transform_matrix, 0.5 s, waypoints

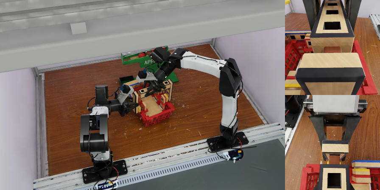R 248 49 208, -13 68 -72, 98 18 -1, 31. L 238 104 161, 17 -95 -27, -98 -18 2, 31. Camera -598 311 1164, 65 -19 -74, -27 -96 1
right matrix: -0.126 0.983 -0.133 0.248 0.706 0.183 0.684 0.049 0.697 -0.008 -0.717 0.208; gripper: 0.031
left matrix: 0.065 -0.983 0.173 0.238 -0.265 -0.184 -0.947 0.104 0.962 0.016 -0.272 0.161; gripper: 0.031

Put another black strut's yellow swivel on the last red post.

right matrix: -0.126 0.983 -0.131 0.249 0.707 0.182 0.683 0.049 0.696 -0.007 -0.718 0.208; gripper: 0.000
left matrix: 0.059 -0.984 0.168 0.239 -0.262 -0.177 -0.949 0.098 0.963 0.012 -0.269 0.162; gripper: 0.000
